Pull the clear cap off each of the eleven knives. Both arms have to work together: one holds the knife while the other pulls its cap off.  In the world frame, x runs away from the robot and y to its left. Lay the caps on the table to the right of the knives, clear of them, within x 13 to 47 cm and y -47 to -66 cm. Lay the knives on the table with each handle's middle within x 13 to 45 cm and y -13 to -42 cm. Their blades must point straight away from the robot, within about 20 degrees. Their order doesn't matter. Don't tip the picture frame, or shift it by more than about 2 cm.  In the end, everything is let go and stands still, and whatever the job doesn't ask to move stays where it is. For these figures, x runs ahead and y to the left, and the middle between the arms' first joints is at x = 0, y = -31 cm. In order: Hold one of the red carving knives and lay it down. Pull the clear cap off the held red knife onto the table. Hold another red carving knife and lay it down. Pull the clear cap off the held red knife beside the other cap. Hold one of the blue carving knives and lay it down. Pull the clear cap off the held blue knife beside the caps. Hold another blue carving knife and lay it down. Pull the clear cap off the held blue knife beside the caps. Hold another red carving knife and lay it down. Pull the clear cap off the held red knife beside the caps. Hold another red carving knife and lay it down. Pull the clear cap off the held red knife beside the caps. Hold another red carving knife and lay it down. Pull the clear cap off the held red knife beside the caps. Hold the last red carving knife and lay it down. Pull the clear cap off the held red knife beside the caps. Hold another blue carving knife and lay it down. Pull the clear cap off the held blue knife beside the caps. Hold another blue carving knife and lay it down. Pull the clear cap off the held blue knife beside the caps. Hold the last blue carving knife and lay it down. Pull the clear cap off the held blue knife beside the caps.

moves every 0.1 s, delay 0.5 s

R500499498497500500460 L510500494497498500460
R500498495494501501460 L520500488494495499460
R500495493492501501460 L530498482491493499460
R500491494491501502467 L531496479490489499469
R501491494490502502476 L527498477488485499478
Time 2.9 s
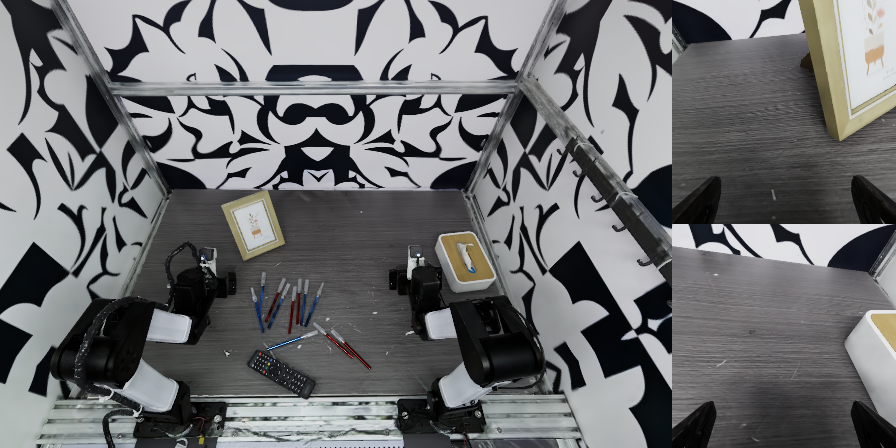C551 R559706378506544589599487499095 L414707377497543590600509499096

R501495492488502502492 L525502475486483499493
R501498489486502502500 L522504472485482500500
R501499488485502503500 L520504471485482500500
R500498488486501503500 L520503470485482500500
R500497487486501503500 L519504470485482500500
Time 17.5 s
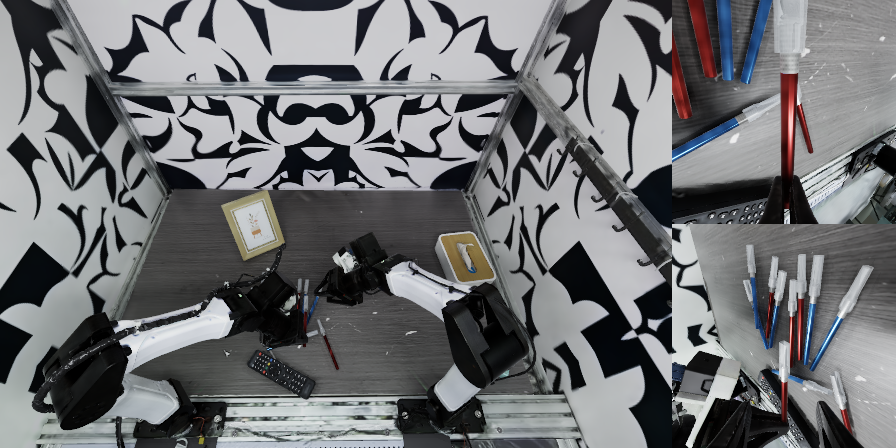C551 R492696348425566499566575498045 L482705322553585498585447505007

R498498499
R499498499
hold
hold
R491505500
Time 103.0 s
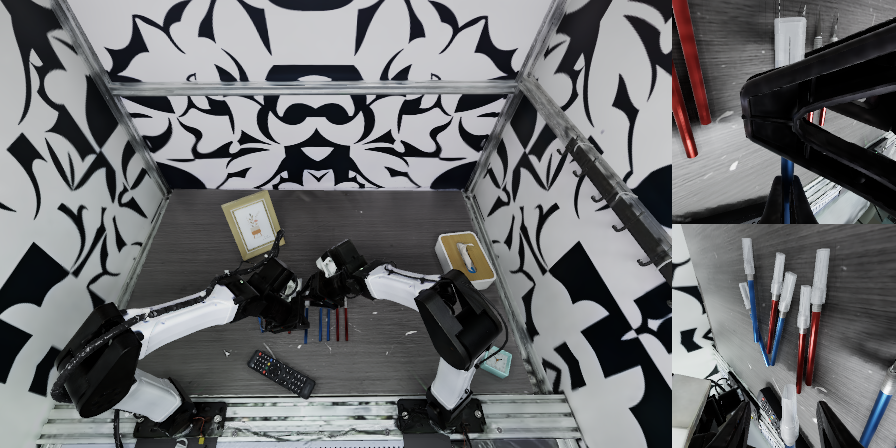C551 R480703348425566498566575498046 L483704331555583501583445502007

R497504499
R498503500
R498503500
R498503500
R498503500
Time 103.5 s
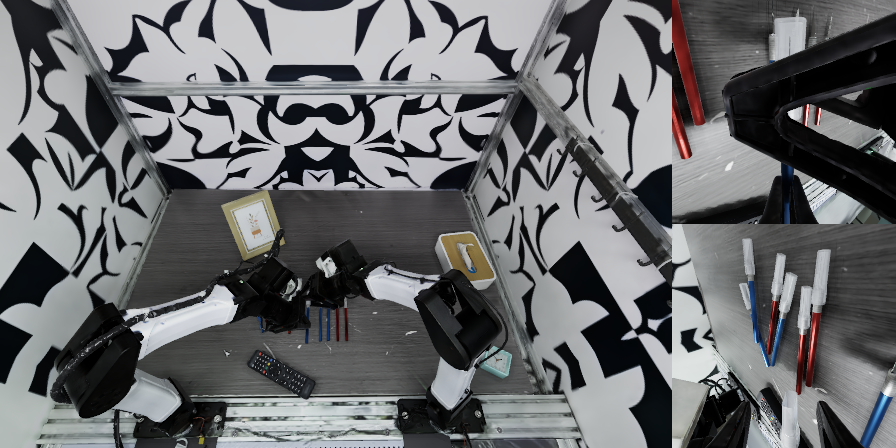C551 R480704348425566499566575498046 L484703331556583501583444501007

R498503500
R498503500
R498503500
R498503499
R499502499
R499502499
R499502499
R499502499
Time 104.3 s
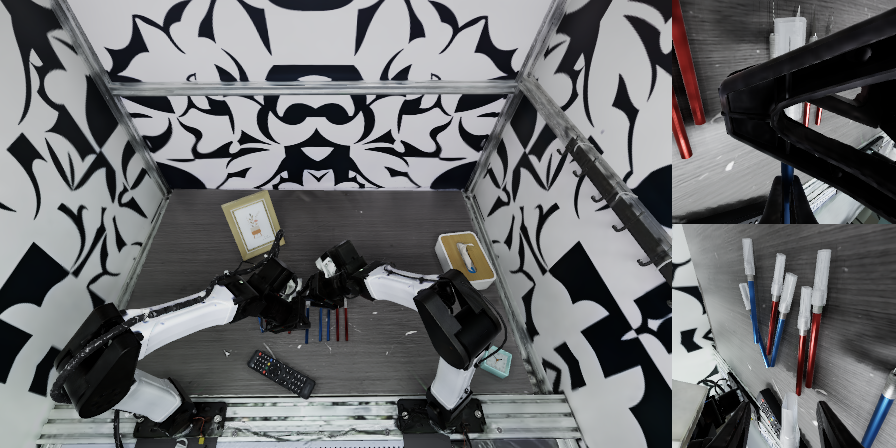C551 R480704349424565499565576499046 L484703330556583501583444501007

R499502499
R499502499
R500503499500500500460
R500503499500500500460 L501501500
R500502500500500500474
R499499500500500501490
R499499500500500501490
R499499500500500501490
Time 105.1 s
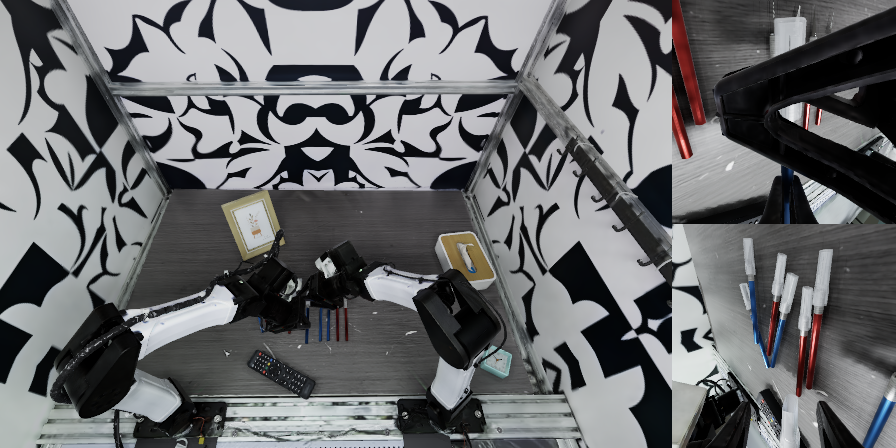C551 R480704348424565499565576499036 L484703331556583501583444502007

R499499504 L502500498
R499498507 L502500495
R499498514 L501500491
R499497521 L501499487
R499495526 L501497483
R501494532 L503497478500503499494
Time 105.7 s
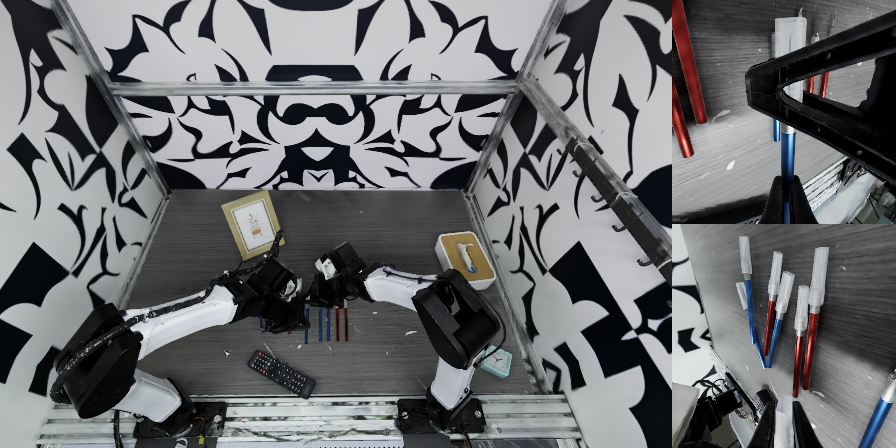C551 R480705348425566499566575500011 L483703330556583500583444502007

R518496527501503495490 L504498486500504504494
R531497514501501489490 L502499499501501508494
R544499505500499484490 L499501508500500515494
R551499502500499481490 L497505511500500519494
R548494502502499483490 L494508510499500521494
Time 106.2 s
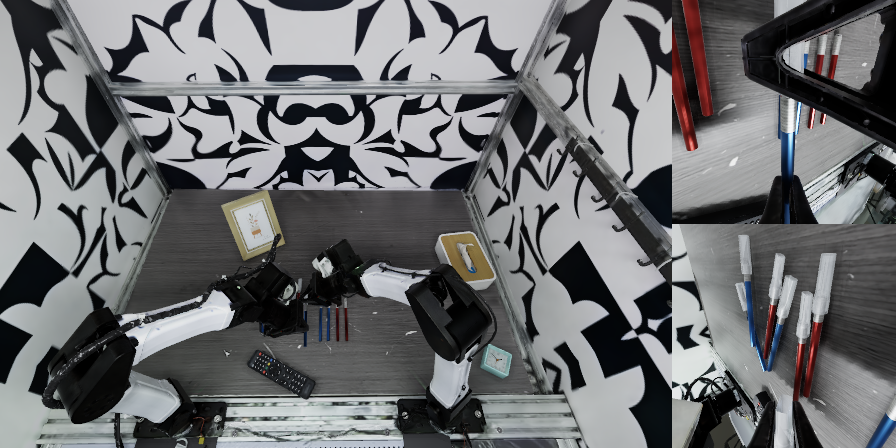C551 R479706351424565497565576500011 L483704328556583502583444504007

R548491500503498483490 L489511507499500523494
R549489500503497482490 L487512506499500525494
R547489502503497483490 L488511506499501524494
R549490502503498482490 L487511506499501525494
R550491500502498482490 L485510506499501525494
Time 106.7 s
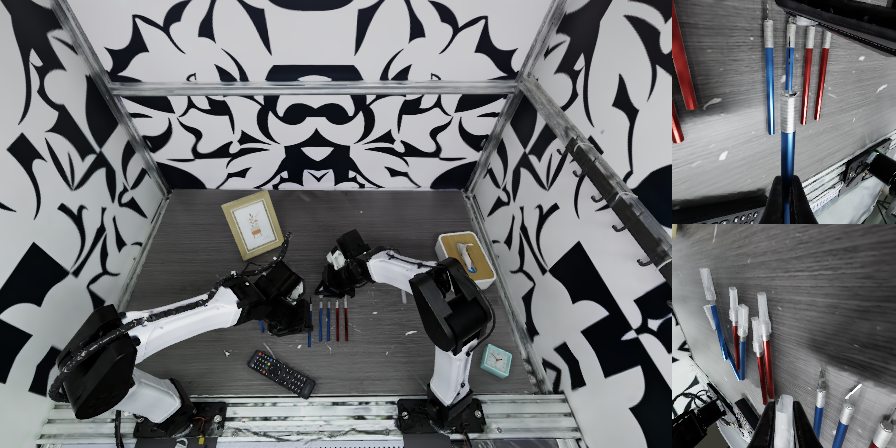C551 R491710357435576497576565496011 L486702328550587502587450502007

R548490500502498482490 L485509505499501525494
R550489501502498482490 L486514506499501524494
R551489501502498481490 L486520506498501525494
R549489500502498482490 L487522506498501524494
R550489500502498482490 L489529504498501519494
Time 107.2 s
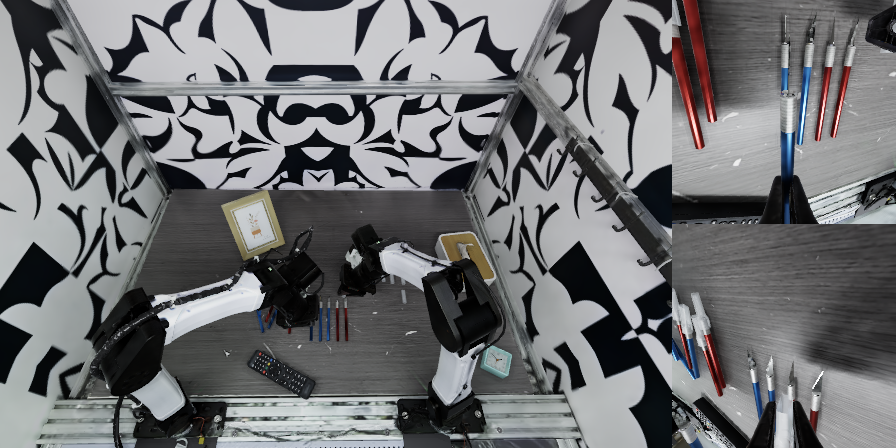C551 R507711357453588497588547498011 L486703333530595502595470503007

R551489500502497481490 L491533502499500514494
R550489500502498482490 L493533501499500510494
R544493500502498484490 L495529500500500508494
R537497499501498486490 L494524499499501507494
R531499498501498488490 L494519498499501507494
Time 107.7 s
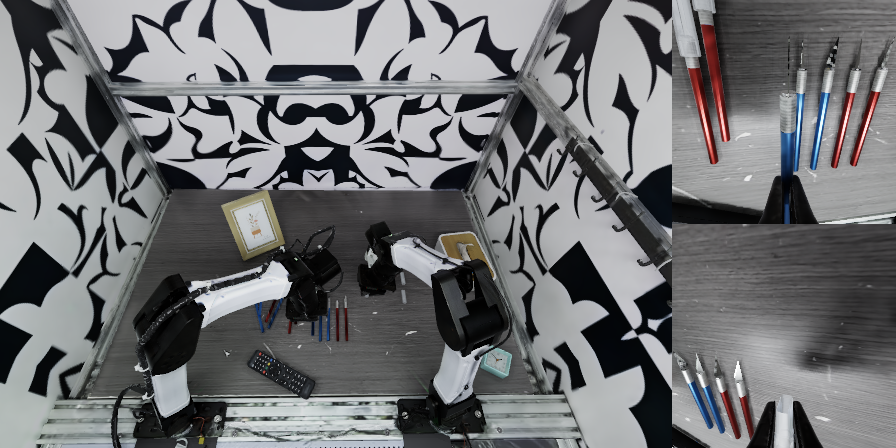C551 R524713358473596498596527498011 L487708337510599501599490502007

R527502496500498490490 L493517498499500507494
R524503495499499492490 L492516497499500507494
R518500496499499494490 L491514496499500507494
R513501497499500496490 L490512496499500507494
R509503496 L489512495498500508494
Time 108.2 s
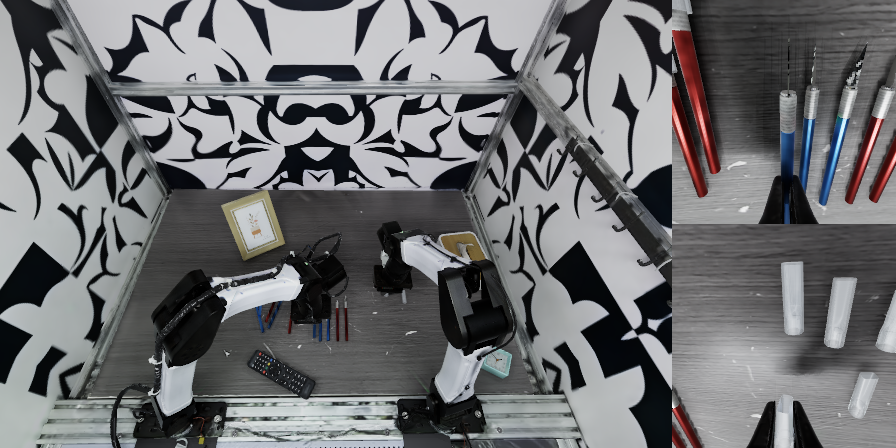C551 R538714359491600499600509500011 L487716338506600501600494502007

R508506496 L489511495498500508494
R507508495 L489511495498500508494
R507509496 L489511495498500508494
R507508496 L489511495498500508494
R507505496 L489511495498500508494
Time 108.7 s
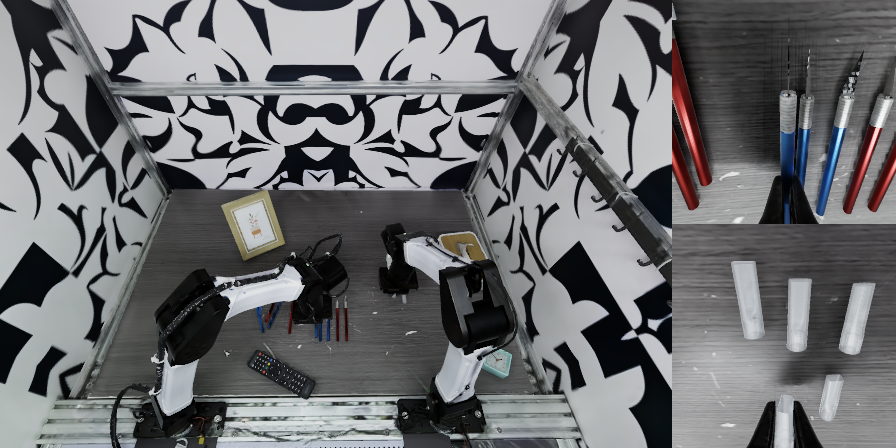C551 R544716359498600500600502501011 L488717339507600502600493502007

R507502496 L489511495498500508494
R507501495 L490509495498500507494
R507501495 L493504496499501505494
R506501494 L496500498
R504500495 L496500498
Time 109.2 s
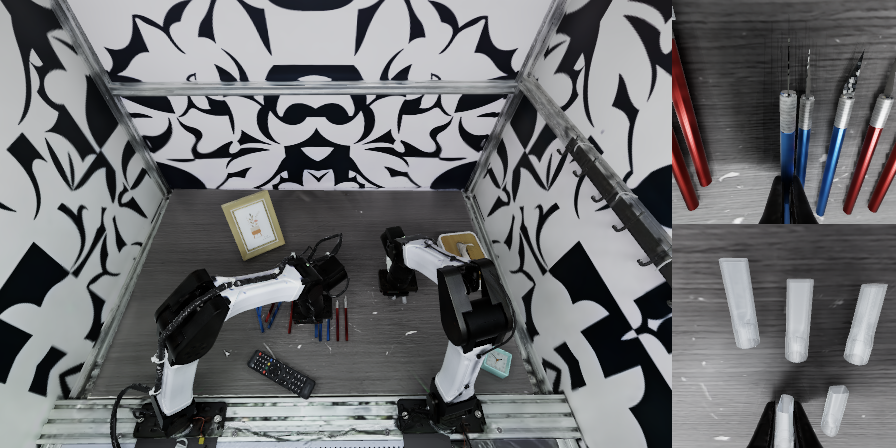C551 R544719359499600501600501501011 L488717339506600502600493502007

R504500495 L497500498
R504500495 L498500498
R504500495 L498500498
R504500495 L498500499
R504500495 L498500499
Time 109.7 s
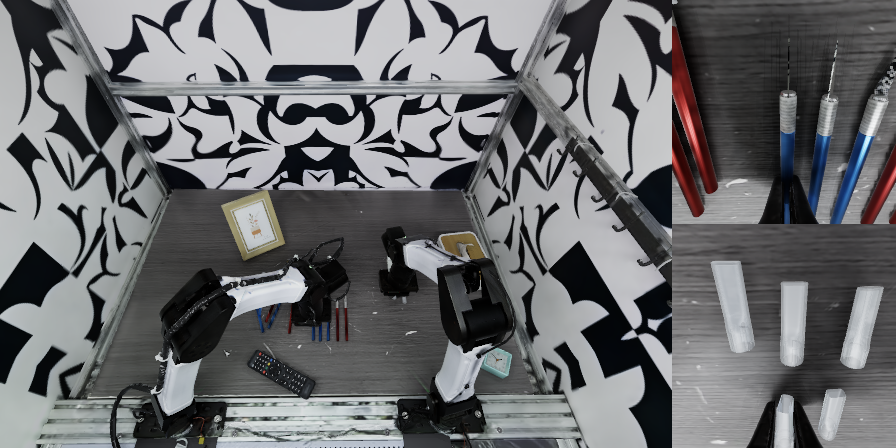C551 R544719359499600501600501501011 L486720338501600500600499502007

R504500495 L498500499
R504500495 L498500499
R503500495 L498500499
R502500496 L498500499
R501500498
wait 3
R500500499500500500514 L499500499500500500515
R500500499500500500513 L500500499500500500515
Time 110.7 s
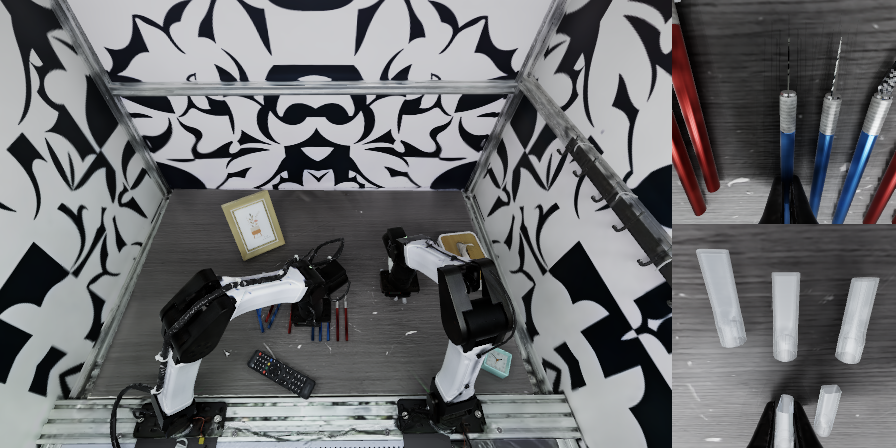C551 R545719359500600499600500501011 L486720338500600500600500501007

R500500500500500500511 L500500500500500500512
hold
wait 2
R500488500 L502491501
R500477500 L502481501
R488459498501500504500 L496465500
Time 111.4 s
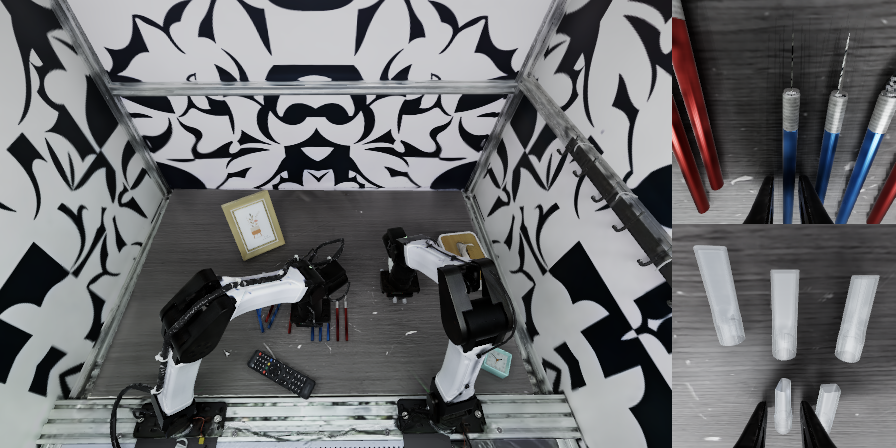C551 R546719358500600499600500501023 L485720338499600500600501501020

R477443499503500508500 L491452500501501498500
R465443496504500512500 L479457498501502498500
R456451491503500515500 L470465497502504497500
R452464485500501517500 L463477497502504498500
R452469485499502517500 L464495496501504499500
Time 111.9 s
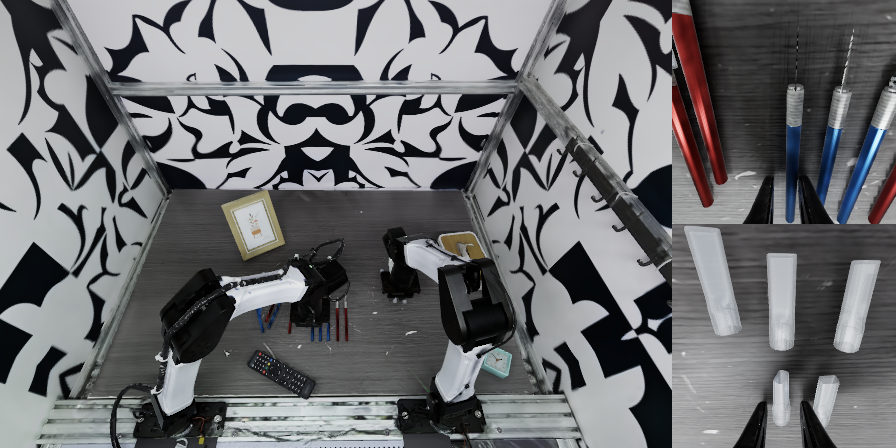C551 R546718357501600496600499501023 L485718337498600499600502501020

R454469489500502517500 L474504498501504499500
R457467493503502517500 L484508500502504497500
R463469495503502515500 L491506504503503496500
R472474497503502512500 L496500506504502495500
R475476499503502511500 L501496508505502494500
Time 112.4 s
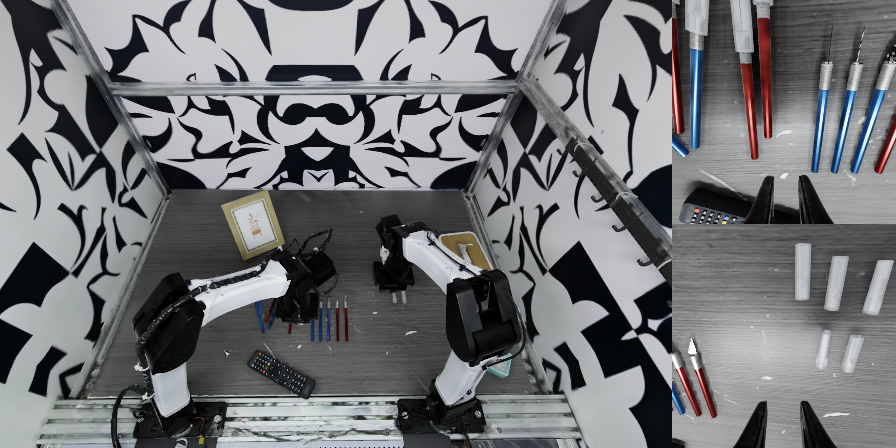C551 R535704355490599497599510502023 L476708335498600499600502499020

R477477499504502510500 L503496507505501494500
R477477500504501510500 L503496506504501495500
R478476501505501509500 L502497506504500495500
R479477502505500509500 L502496506504500496500
R480477502505500509500 L502497505503500496500
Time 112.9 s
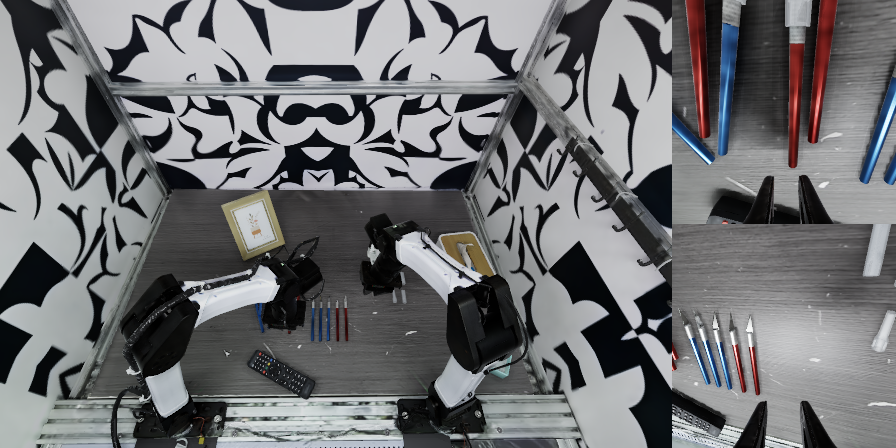C551 R524699352477597495597523500023 L469714333495600496600504495020

R481477502505500509500 L502497506503500496500
R481477503505500509500 L502497505503500496500
R483479503506500508500 L501497505503500496500
R485480504506500507500 L501496505502499497500
R487481504506500506500 L501496505502499497500
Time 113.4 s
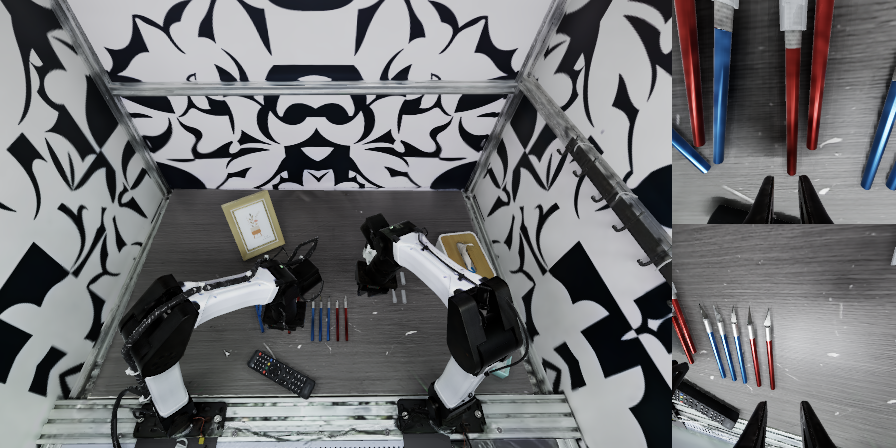C551 R520697350473596495596527499023 L469715333497600497600503494020

R488482504505500506500 L501495505502499497500
R489482505505500506500 L501495505502499497500
R489482505506500506500 L501495505502499497500
R489482505506500506500 L501495505502499497500
R489482505506500506500 L501495505502499497500
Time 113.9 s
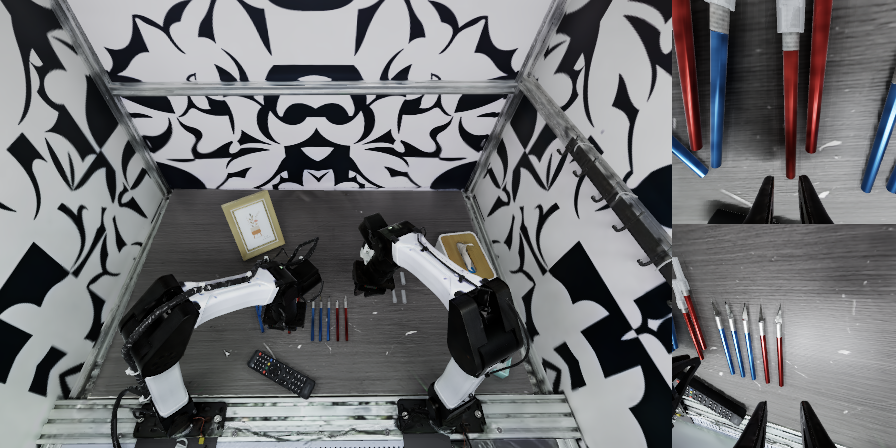C551 R518695349470595494595530499023 L469716334497600498600503494020

R489483505506500506500 L502495504502500497500
R489483505506500506500 L502495502502500497500
R490484504505500505500 L502496501502500498500
R491488504504500504500 L502497500
R492489504503499504500 L501498500
R492489504503499504500 L501498499
R492489504503499504500 L501498499
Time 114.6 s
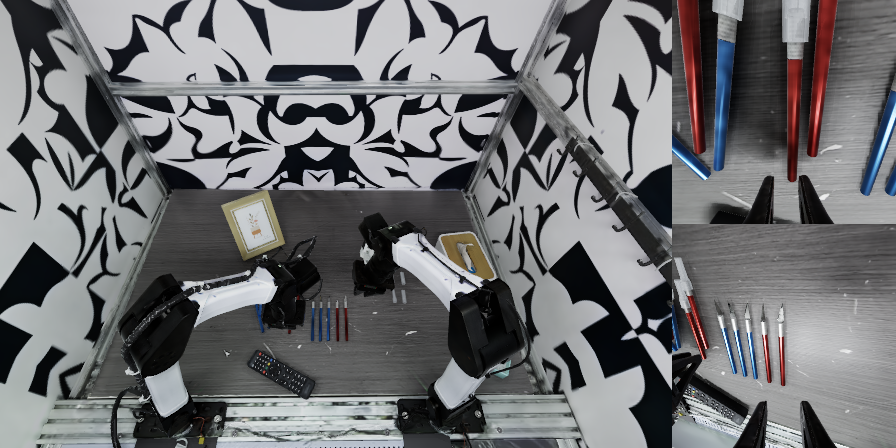C551 R517694349469595495595531499023 L469715335498600499600502495020

R493490503503500504500 L501498499
R493491503503500503500 L501498499
R493491503503500503500 L501498499
R494491503503500503500 L501498499
R494491502503500503500 L501498500
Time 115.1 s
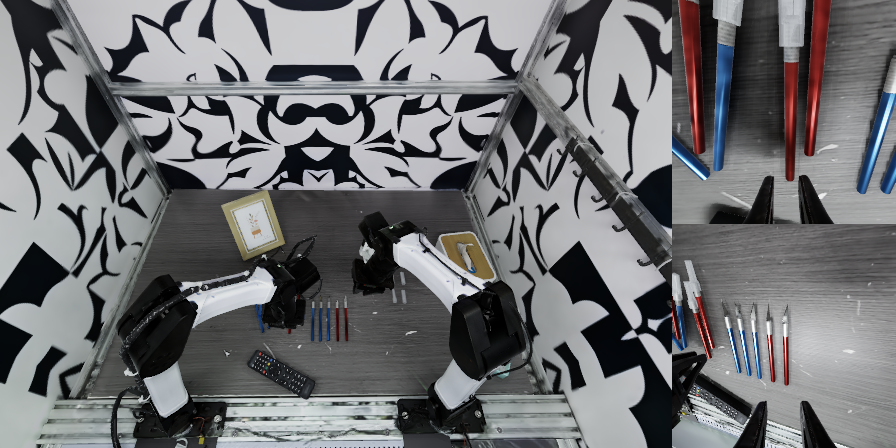C551 R517693350468595496595532499023 L469715335499600499600501495020

R494491502503499503500
R494491502503499503500
R494491502503500503500
R494491502503500503500
R494491502503500503500
R494491502503500503500 L500503500500500500508
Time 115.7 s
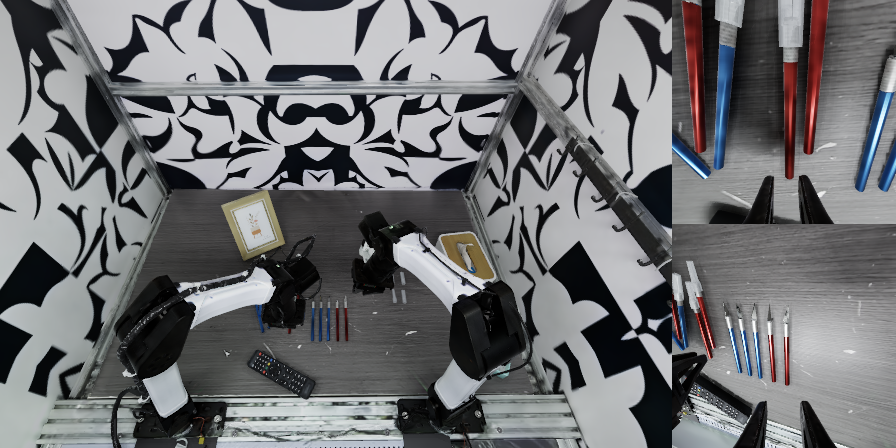C551 R517693350468595496595532499023 L469714335500600500600500495020

R494491502503499503500 L499506500500501500508
R494491502503499503500 L499508500500501500505
R494491502503500503500 L499509500
R494491502503500503500 L501510500
R494491502503500503500 L501509500
R494491503503500503500 L501511500
R494491502503499503500 L500512500
R494492503503499503500 L499513500
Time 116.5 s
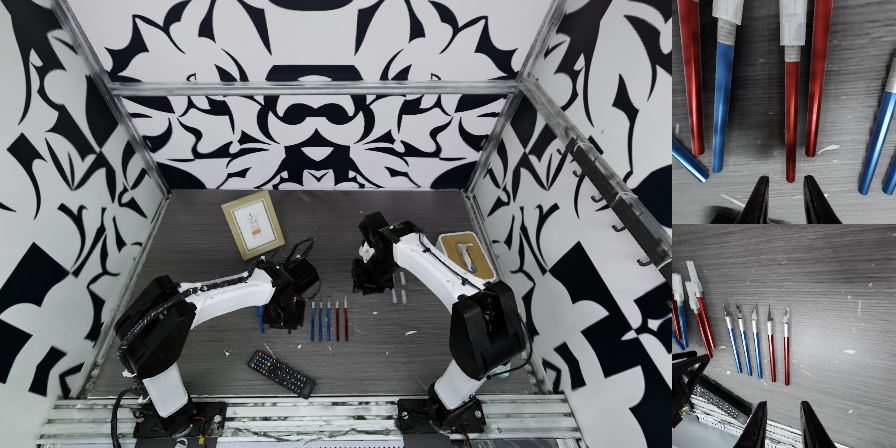C551 R517693350468595496595532499023 L469716335500600500600500495027

R494492503503499503500 L499514499
R494492502503500503500 L499516499
R494492502503500503500 L499516499
R494492502502500503500 L499518499498501502500
R495493502502499503500 L499519498498501502500
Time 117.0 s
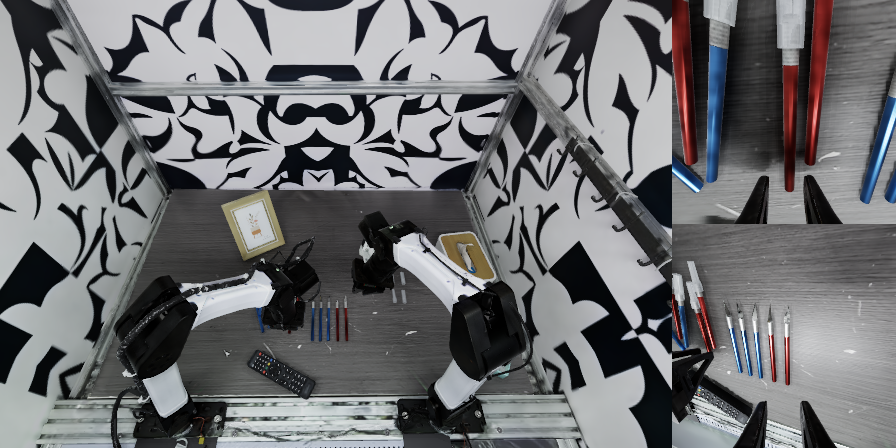C551 R517693350468595497595532499023 L469717335501600502600499495028

R495494502502499502500 L499518498497501502500
R495494502502500502500 L500500500500500500500
R495494502 L500500500
R496494502 L500500499
R496494503502500502500 L501500500
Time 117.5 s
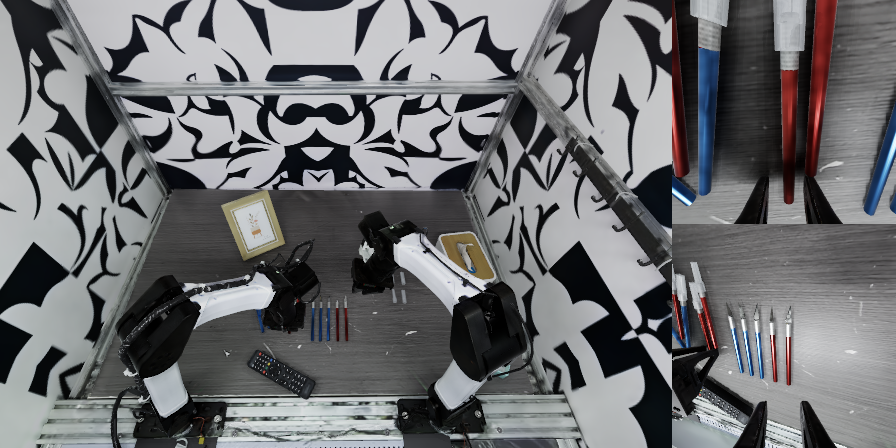C551 R516693350467594497594533499023 L470719335502600502600498495028

R496494503502499502524 L501500501500500500472
R496494503502499502524 L500500501500500500472
R496494503502500502512 L500500501500500500489
R496494502 L501500501500500500494
R496494502 L501500500500500500494
R496494502 L501500500500500500494
R496494502502500502500
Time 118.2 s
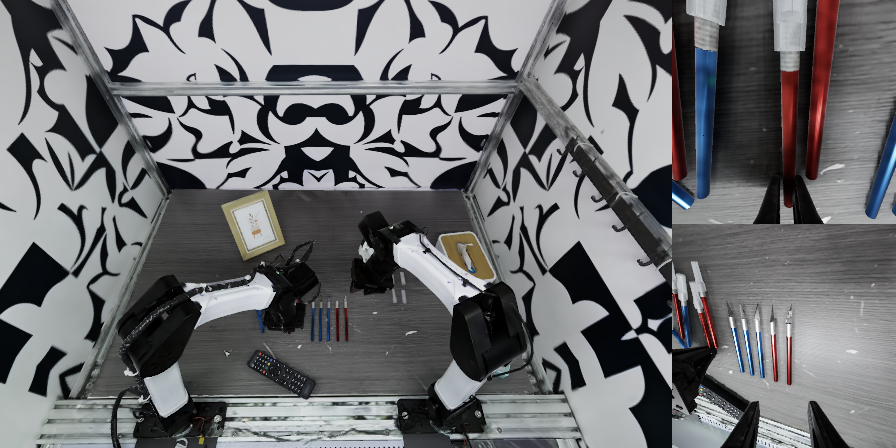C551 R516693350467594497594533499040 L469720335502600502600498495009

R496494503502500502500
R496494503502499502500 L500491501
R496494502 L500482501499500500494
R497495502 L501467500
R497496501 L504455499498500499494
R497496501 L503456498
R497496501 L506468490496500493494
R498496501 L508482481494499487494
R490498501501500506500 L513491477494499481494
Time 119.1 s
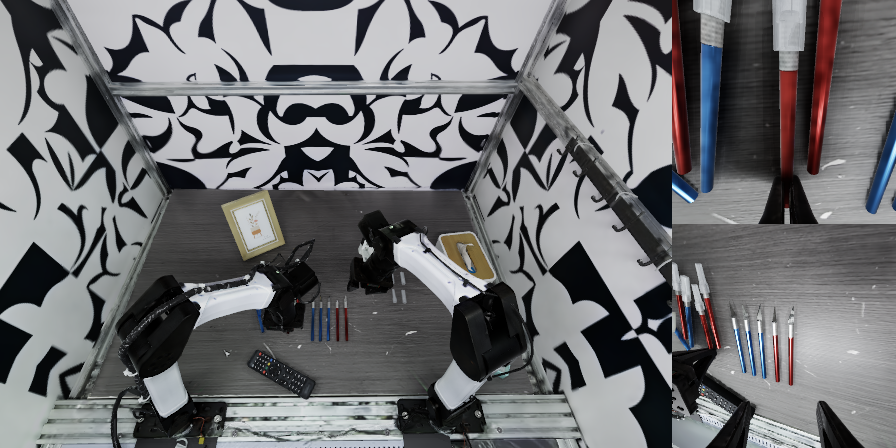C551 R516692350467594498594533499046 L469718335501600502600499495007

R483500500501500510500 L518495477495498477494
R472503499501500516500 L524496481496498475494
R464508496500500521500 L529495485498497473494
R457510495499500525500 L531494487498497471494
R453509498500500528500 L532493487499497470494
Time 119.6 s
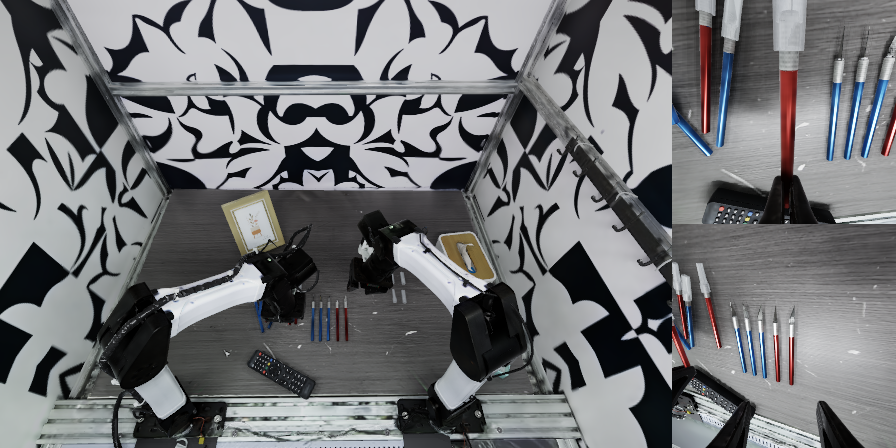C551 R515692350466594498594534499046 L472705334509600503599491495007

R449507501501500529500 L531491490499498473494
R448506502502500529500 L529490493500499476494
R457503504502500524500 L526489497501500481494
R463507505502501517500 L521491499501501486494
R470512507501501511500 L516491500500501491494
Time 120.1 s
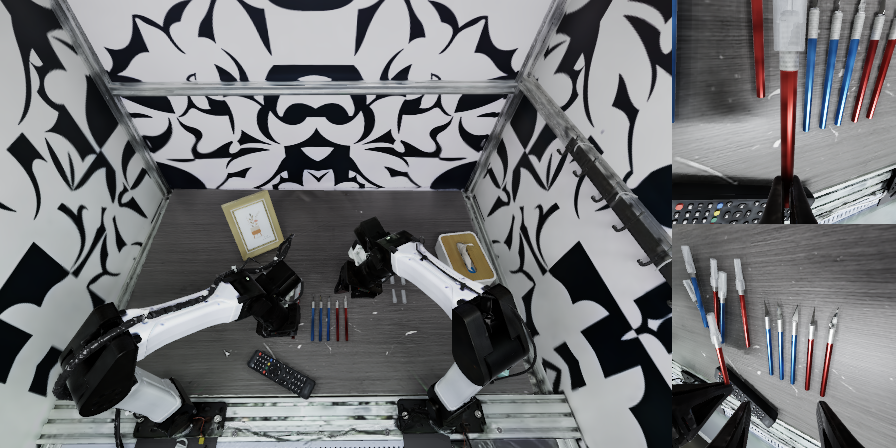C551 R505694348448586498586552499046 L475705326535594500594465500007

R474518504500501506500 L513493501500502493494
R480521502499501504500 L510495499500502495494
R484520502 L509495499500502495494
R490517502 L509495499500502495494
R492517502 L508495499500502496494
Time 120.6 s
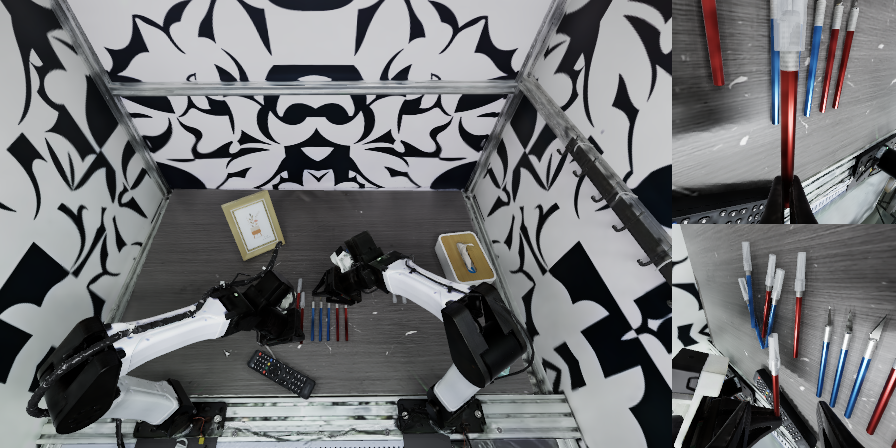C551 R490696348427569499569573500046 L481704323552585502585448503007

R494517501 L508496499500502496494
R494519500 L508496499500502496494
R494521500 L508496499500502496494
R494521501 L508496499500502496494
R496520501 L508496499500502496494
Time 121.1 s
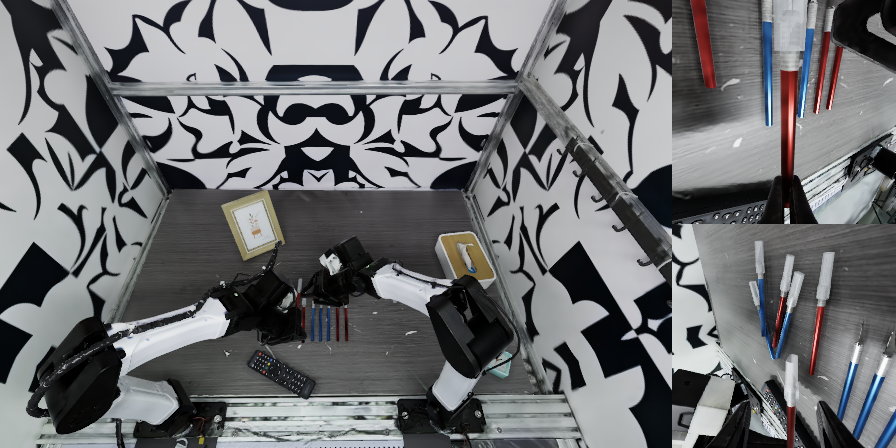C551 R483699348424565500565576500046 L481704324553584502584446504007

R499517501 L507496499500502496494
R501515502 L505498499500502497494
R502514501 L503499500
R502515501
R502515501
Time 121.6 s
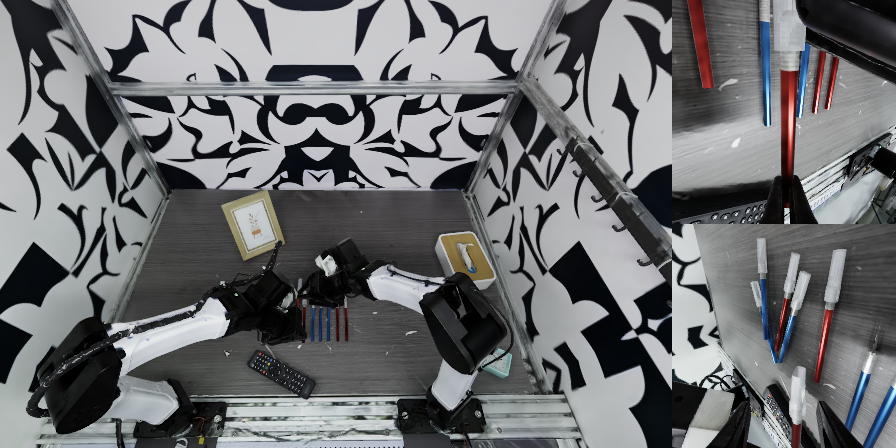C551 R480701348423564499564577500046 L482703324554584502584446503007

R502515501
R502515501
R502515501
R502515501
R502513500
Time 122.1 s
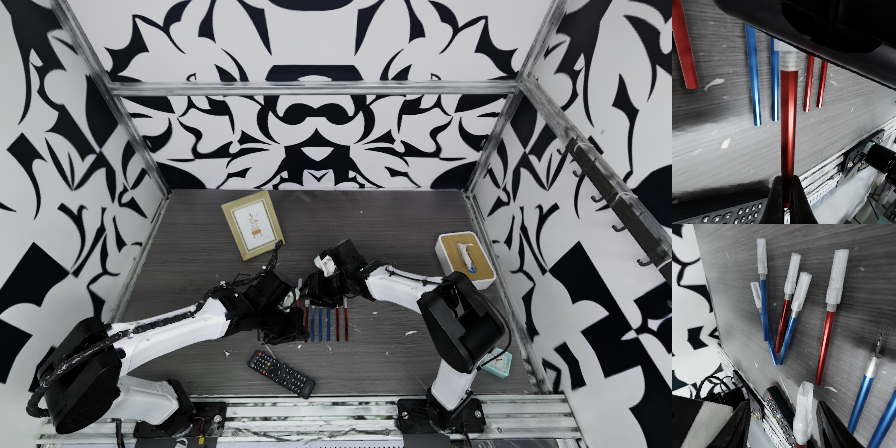C551 R479701348423564499564577500046 L483702323557582501582443502007

R502509499
R501503500
hold
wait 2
R501500500500499500460
R501500500500499500460 L500501500
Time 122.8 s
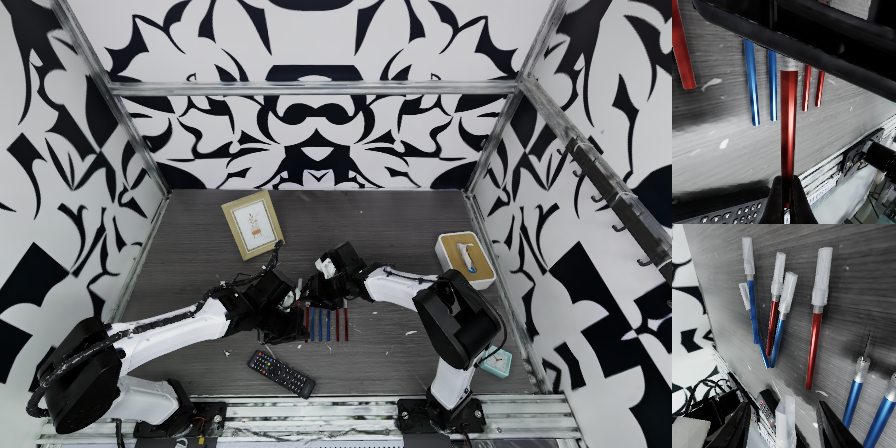C551 R480704348424565499565576499046 L484702323557582501582443502007

R501500500500499500475
R500499500499500500490
R500499500499500500490
R500499500499500500491
R500499504 L500500497
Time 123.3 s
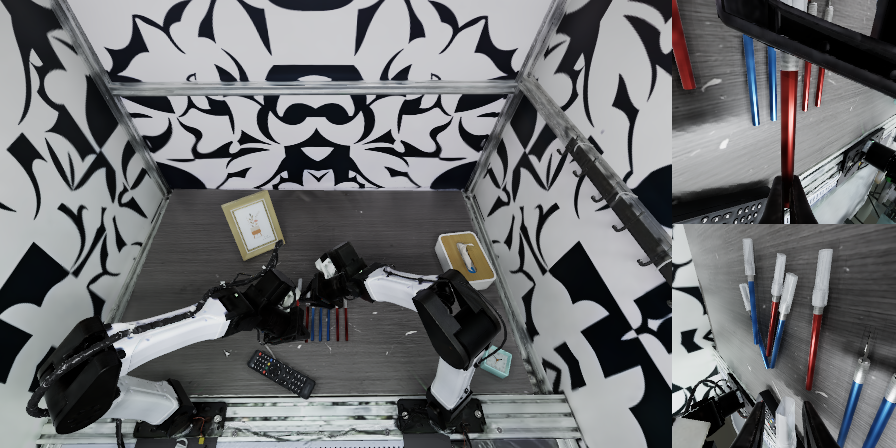C551 R480705348424565500565576499018 L484702323557582501582443501007

R500499507 L500500494
R500498514 L500500489
R499498519 L500500485
R500496525 L500498481
R501493532 L500496476
R513492524501502496491 L498495488501501504494
R524494512501499491490 L495497501501498509494
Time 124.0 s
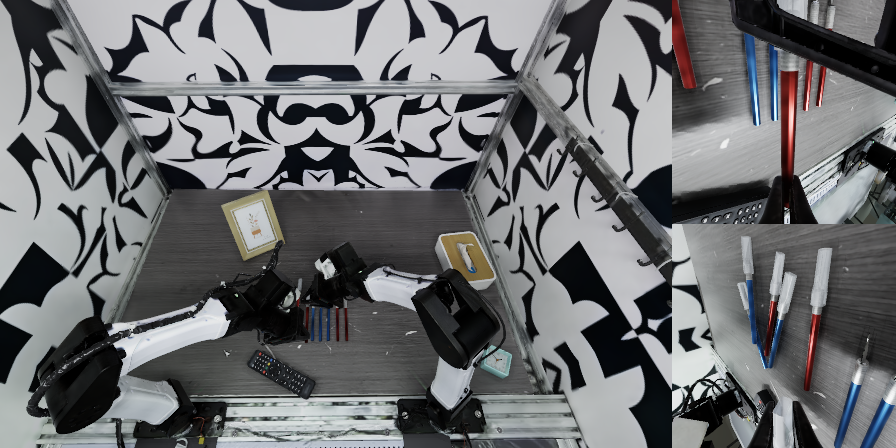C551 R480705348424565498565576500010 L484703323557582501582443502007

R539499503500498484490 L491498511501497516494
R548501501500499480490 L491499515501498520494
R543498500501499482490 L489501512501499519494
R544494499502498482490 L485504510501499521494
R546492500503497481490 L481505509501499523494
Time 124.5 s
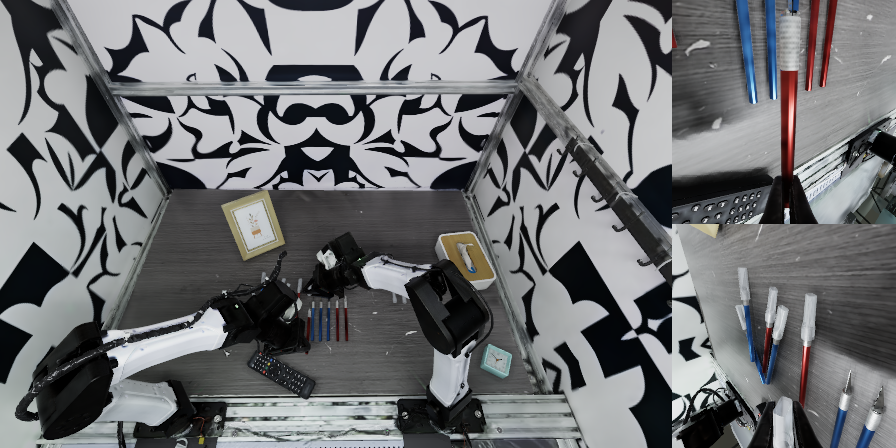C551 R481706356426567499567574499010 L484704317556583498583444500007

R541490502503498483490 L484503509501499521494
R544490502503498482490 L483502510502500522494
R547491500502498481490 L481502509502500523494
R543491500502498483490 L482501508501500521494
R546491500502498482490 L482507509501500522494
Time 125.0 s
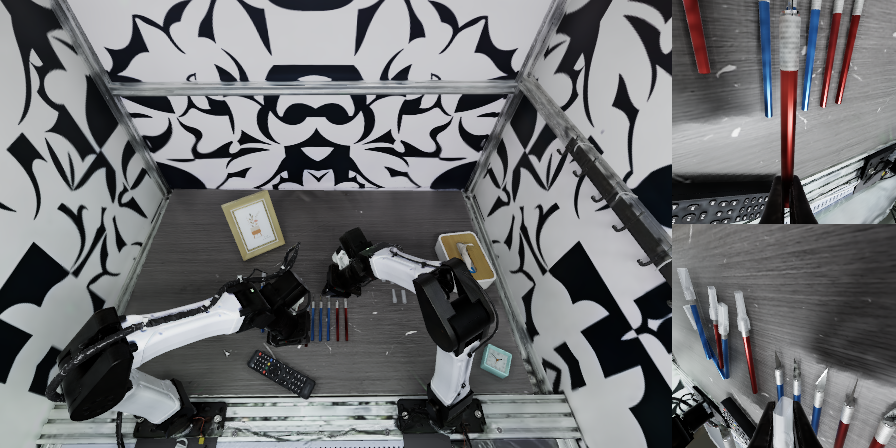C551 R496710356442581497582558497011 L483704322540592499592460502007

R547491500502498480490 L483513510501500522494
R542490500502498482490 L484514509501500520494
R545489501502498481490 L489521507502500515494
R548490500502498481490 L494525506502500510494
R544489500502498482490 L497524505502500507494
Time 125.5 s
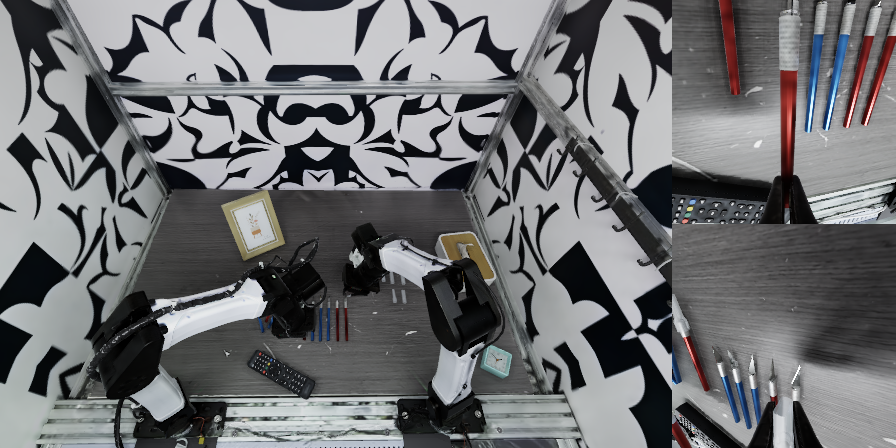C551 R511712357461592497592539498011 L481705326520598499598480502007

R540494500502498484490 L498520505502500505494
R533498499501498486490 L496514503502499504494
R529501499501499488490 L496509503503499504494
R526503496500499489490 L495508502502499504494
R523504495499499491490 L493508501502499505494
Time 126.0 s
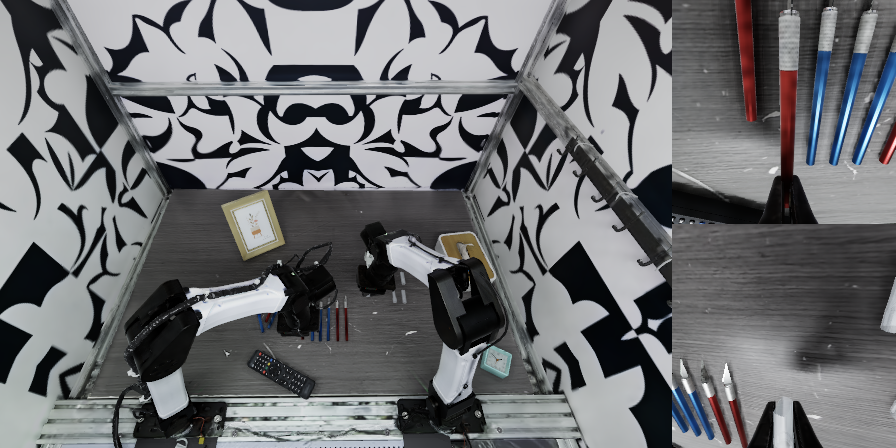C551 R526713358482598498598518499011 L480714329504600498600496501007

R517505496499499494490 L492506500501499505494
R512505497499500496490 L491505499501499506494
R509507497499500497490 L491503499501499506494
R507508497499500497490 L491503499501499506494
R507510496498500497490 L491502499501499505494
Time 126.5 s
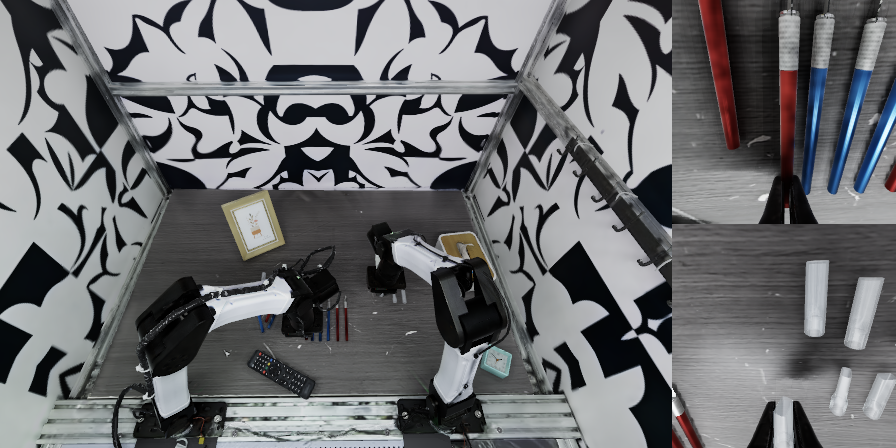C551 R535715359495600500600505501011 L482718330505600499600495501007

R507509496498500497490 L491502499501499505494
R506506495498500498490 L491502499501499505494
R506503496 L491502499501499505494
R506501496 L490502498501499505494
R506501496498500498490 L491502498500499505494
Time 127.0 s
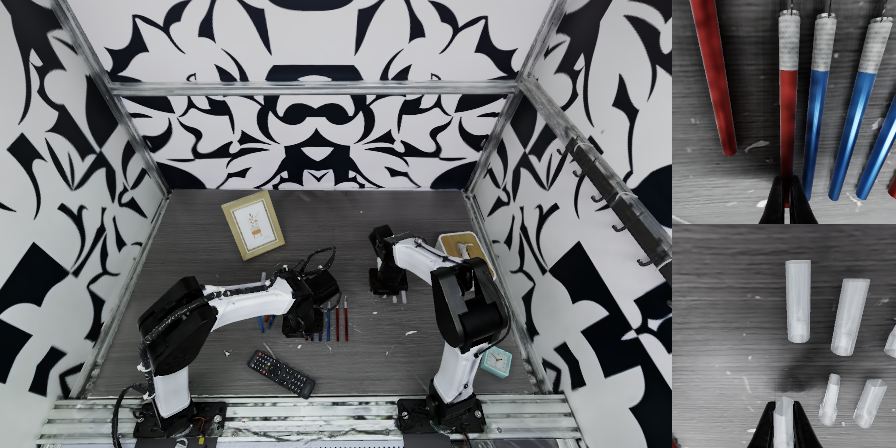C551 R537717359498600501600502501011 L482719330504600499600496501007

R506501495497500498490 L492501498500499505494
R506501495497500498490 L493501499500499504494
R506501494497500498490 L493501498500499504494
R506501494497500498490 L493501498500499504494
R506501494497500498490 L493501498500499504494
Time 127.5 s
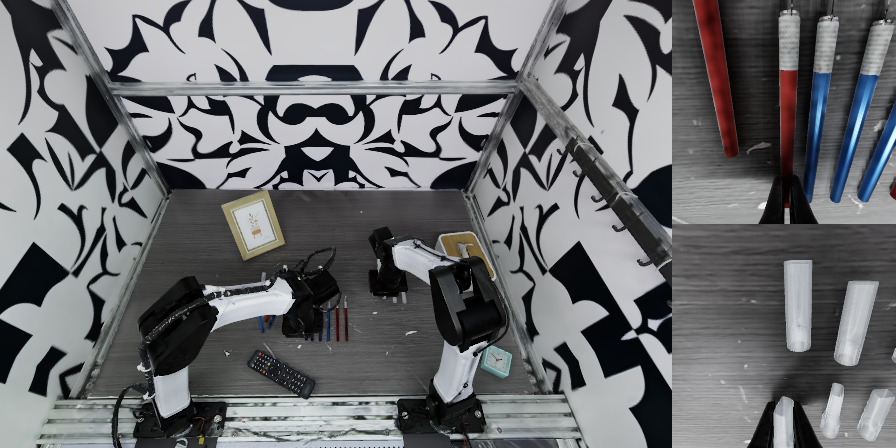C551 R537719359498600501600502501011 L482719331504600500600496501007

R506501494497500498490 L493501498500499504494
R506501494497500498490 L493501498500499504494
R506501494497500498490 L493501498500499504494
R505501495497500498490 L494501499500499503494
R504500496 L496500499
R502500497 L497500499
L498500499
L498500499
hold
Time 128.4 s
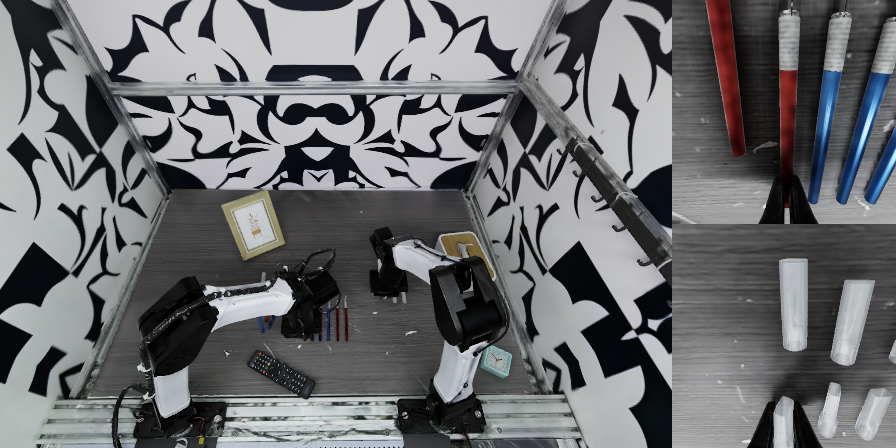C551 R538719359499600501600501501011 L481719330502600500600498501007

hold
hold
hold
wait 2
R500499502501500500514 L499500500500500501514
R500499502501500500513 L500500500500500500514
